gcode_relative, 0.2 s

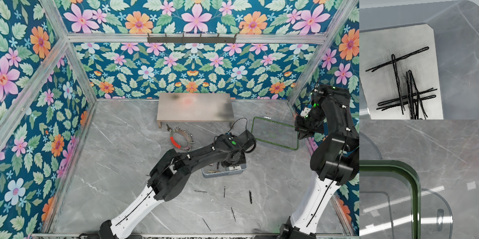R 384 -441 155, -3 1 -100, -34 -94 0, 1. L 324 -172 44, 26 -28 -93, 0 -96 29, 1. Camera -117 69 886, 63 0 -78, 0 -100 0

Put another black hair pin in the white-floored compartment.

T1 G91 G1 X0.0 Y0.0 Z0.0 A0.0 B0.0 C0.0 S0.0
T2 G91 G1 X-0.5 Y0.3 Z1.8 A0.1 B0.0 C-0.2 S13.7
